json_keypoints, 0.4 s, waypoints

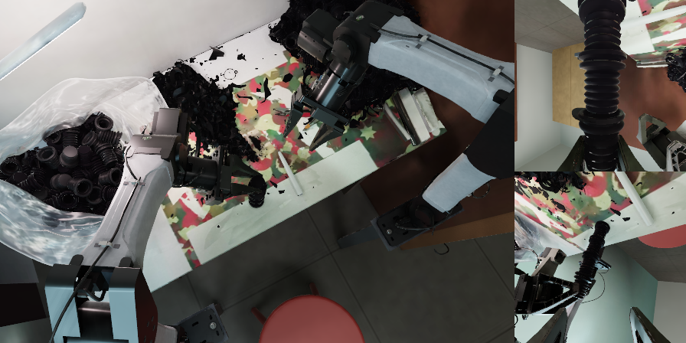R 241 -99 180, -28 65 -71, -69 -65 -32, 58. L 205 17 160, -46 -79 -41, 87 -50 -1, 28. Camera 51 91 798, 26 -13 -96, -45 -89 0
{"right": {"points": [275.0, -176.9, 265.1, 268.1, -73.7, 192.8, 213.7, -124.5, 168.0]}, "left": {"points": [259.5, 111.9, 209.2, 225.7, 5.1, 159.9, 183.9, 29.1, 160.1]}}

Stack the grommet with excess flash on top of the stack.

{"right": {"points": [275.2, -177.0, 264.9, 268.4, -73.7, 192.6, 214.0, -124.4, 167.8]}, "left": {"points": [260.0, 111.9, 205.8, 224.8, 5.7, 156.6, 184.8, 28.6, 157.3]}}
